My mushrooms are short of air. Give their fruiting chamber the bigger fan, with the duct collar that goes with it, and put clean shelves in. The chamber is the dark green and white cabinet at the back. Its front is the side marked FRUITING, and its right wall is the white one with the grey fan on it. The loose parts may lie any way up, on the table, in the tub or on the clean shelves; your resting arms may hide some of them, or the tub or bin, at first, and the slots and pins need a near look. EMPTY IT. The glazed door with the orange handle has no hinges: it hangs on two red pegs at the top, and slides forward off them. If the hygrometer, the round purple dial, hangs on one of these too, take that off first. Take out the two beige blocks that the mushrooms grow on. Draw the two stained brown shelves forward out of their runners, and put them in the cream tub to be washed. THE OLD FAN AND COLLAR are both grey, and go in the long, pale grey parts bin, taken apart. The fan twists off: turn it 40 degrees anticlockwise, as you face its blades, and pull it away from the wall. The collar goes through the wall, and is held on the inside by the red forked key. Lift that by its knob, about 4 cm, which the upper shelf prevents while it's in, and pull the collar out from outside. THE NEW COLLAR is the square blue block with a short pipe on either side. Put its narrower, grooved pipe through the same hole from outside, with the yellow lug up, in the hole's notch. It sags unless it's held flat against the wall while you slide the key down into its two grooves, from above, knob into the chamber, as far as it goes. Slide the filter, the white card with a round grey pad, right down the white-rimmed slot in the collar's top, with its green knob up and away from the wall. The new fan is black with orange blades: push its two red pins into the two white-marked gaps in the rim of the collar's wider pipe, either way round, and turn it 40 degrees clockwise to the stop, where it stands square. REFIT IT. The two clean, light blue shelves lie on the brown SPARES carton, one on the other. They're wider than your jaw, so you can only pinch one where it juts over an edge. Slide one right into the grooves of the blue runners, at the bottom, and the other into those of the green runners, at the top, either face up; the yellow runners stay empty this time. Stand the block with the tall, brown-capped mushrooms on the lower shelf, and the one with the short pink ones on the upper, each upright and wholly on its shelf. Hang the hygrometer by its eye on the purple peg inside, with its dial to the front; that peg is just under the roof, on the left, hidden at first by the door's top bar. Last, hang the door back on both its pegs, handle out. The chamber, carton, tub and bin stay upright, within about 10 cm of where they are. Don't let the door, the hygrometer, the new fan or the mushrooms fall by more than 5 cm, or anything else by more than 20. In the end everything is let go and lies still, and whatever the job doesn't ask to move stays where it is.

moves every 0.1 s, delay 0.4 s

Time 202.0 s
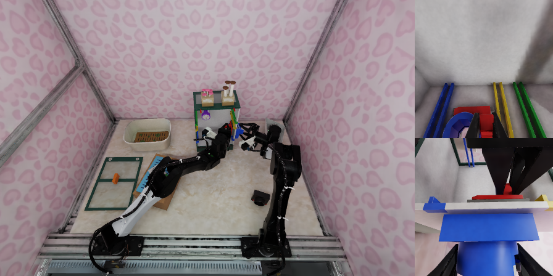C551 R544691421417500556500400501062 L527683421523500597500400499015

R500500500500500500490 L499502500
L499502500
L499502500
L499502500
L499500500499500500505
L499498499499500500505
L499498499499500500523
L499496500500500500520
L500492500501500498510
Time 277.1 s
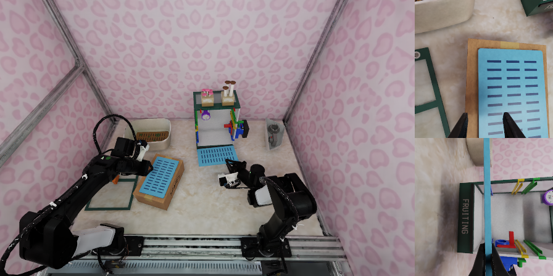C551 R524697373440515578497401516006 L432691357525586544596485475042

R497489519507502501495
R497489516507502501495
R497490513506501501494
R497490510505501501494
R497489509506501501494
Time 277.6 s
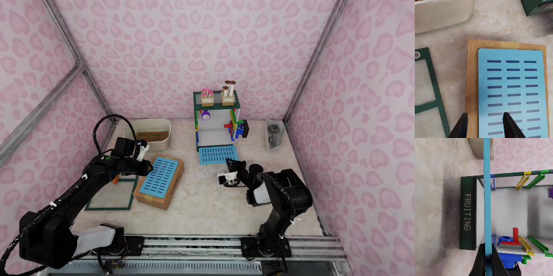C551 R525699376443515581498401517006 L432691357525586544596485475042

R497490509505501501494
R497490509505501501495
R498491507505501500495
R499494504503501500494
R500498502
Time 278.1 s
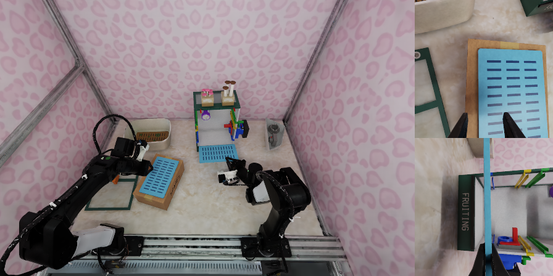C551 R525699377443514581498401516006 L432691357525586545596485475042

hold
hold
hold
hold
R499500505501499501494 L501506500
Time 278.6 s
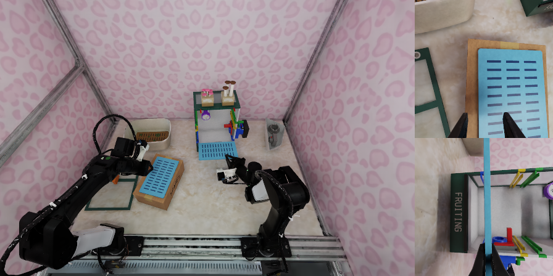C551 R524696379444511582499401512006 L432691357525586545596485475041

R499500511501498501494 L502512499
R499500510 L502517499
R499499504 L502517501
L502513504
R501501498 L502509506
R501501498 L502508506
